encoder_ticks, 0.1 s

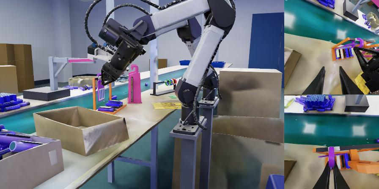R joints 57 120 101 -37 33 41, 366 166 147, 72 9 -69, 9 -100 -3, 10. L joints 24 67 46 -34 30 4, 303 267 153, 66 -25 -70, 5 -93 37, 36. Camera -165 1025 258, 39 -90 -18, -92 -39 0
2692,3416,3196,1632,2429,2519,10,2327,2811,2573,1664,2391,2091,36

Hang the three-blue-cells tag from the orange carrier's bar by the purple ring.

2686,3431,3215,1625,2430,2522,0,2327,2811,2573,1664,2391,2091,36
